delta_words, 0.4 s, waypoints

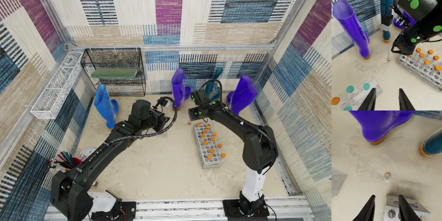R 156 752 571, -15 84 53, 96 0 27, 35. L -8 622 458, 61 51 61, 70 1 -71, 31. Camera 889, -1 78 62, 100 1 0

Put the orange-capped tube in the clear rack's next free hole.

R left 8 down 34 away 23 tipaway 0 open 1 L down 1 tipaway 0 close 1
